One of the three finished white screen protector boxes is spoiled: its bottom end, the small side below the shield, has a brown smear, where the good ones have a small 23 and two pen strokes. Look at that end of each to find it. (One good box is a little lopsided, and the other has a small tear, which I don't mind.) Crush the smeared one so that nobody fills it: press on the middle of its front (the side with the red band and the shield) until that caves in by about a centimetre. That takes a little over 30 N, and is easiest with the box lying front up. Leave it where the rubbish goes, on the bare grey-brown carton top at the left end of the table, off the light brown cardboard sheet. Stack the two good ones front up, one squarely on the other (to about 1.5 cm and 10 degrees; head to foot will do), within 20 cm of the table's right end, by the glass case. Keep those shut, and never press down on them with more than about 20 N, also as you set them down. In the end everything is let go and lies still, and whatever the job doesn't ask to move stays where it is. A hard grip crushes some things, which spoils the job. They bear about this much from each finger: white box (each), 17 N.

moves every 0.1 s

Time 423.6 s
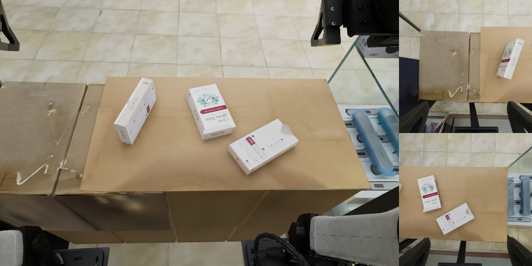C556 R557568339495588548600503506094 L415569331498588547600500505094

L509503502500502500500
L518507505500504500500
L530512508500507500500
L536512511502507500500
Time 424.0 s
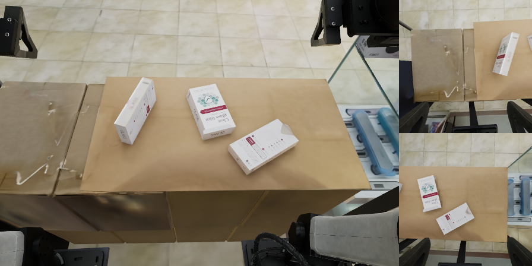C556 R557568339495588548600503506094 L422573332502590543600500497094

L539510513504506500500
L526502510505503500500
L525500510506502500500
L528502511506503500500
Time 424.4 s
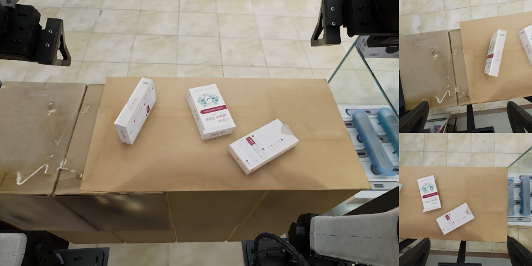C556 R557568339495588548600503506094 L433578334505590543599500489094

L537507511505505500500
L530504509505504499500
L528504509505503499500
L531506508504504499500
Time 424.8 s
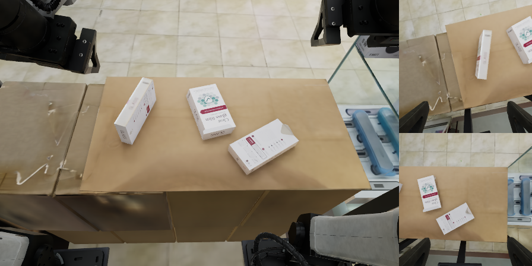C556 R557568339495588548600503506094 L443581335508590543598501480094

L538510506504506499500
L531508506503504499500
L530510506503503499500
L532510506503504499500
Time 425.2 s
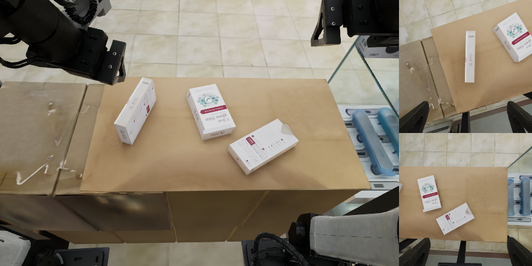C556 R557568339495588548600503506094 L454585335512590543596501472094

L540514503503506499500
L531511504502504499500
L531511505503504498500
L534511506503504498500
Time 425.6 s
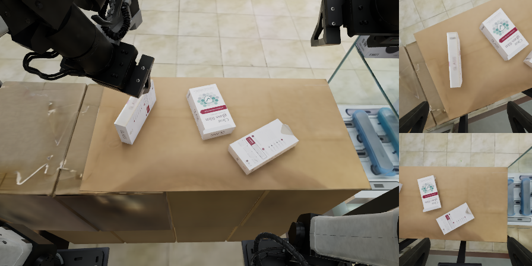C556 R557568339495588548600503506094 L465589334515590542593501464094

L541514503503507499500
L534511504502505499500
L532511505502505498500
L534511505503505498500
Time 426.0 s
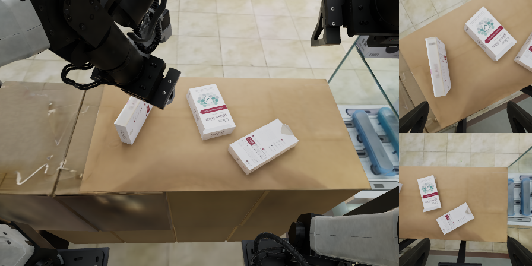C556 R557568339495588548600503506094 L476594334519590540590501456094

L542515503503507498500
L535513502502506499500
L534512504502505499500
L535512505502505498500
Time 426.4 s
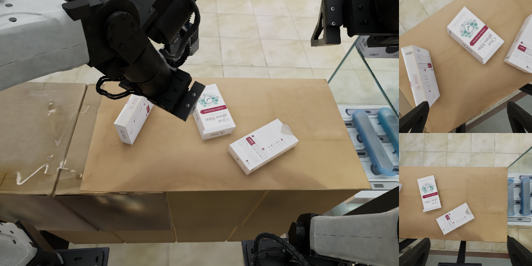C556 R557568339495588548600503506094 L486599333522590538585501448094

L543513504502507498500
L536509505503506497500
L537506507503506497500
L541503509504507496500
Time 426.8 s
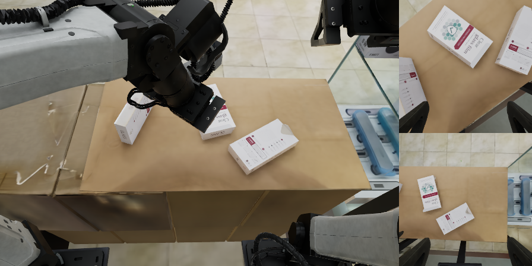C556 R557568339495588548600503506094 L496606332523591535581502441094

L548505509504509496500
L541502508504507496500
L542501508504508495500
L544500508504509495500
